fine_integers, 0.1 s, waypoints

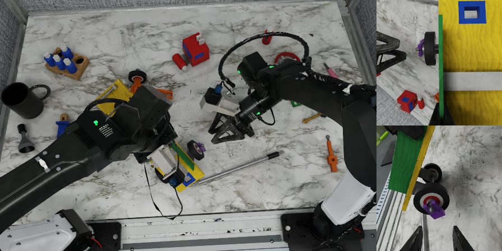R 228 -45 102, -36 75 -55, 89 11 -44, 35. L 205 71 152, 27 -38 -89, -40 79 -46, 4. Camera -24 27 790, 38 -1 -93, -5 -100 -1
22752,-4502,10232,-16147,-14460,-3253,3527,20519,7056,15177,-6982,28048,-6595,357

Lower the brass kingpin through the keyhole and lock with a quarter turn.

23904,-8344,12439,-16968,-14505,-3630,3654,20527,7059,15177,-6983,28043,-6592,0
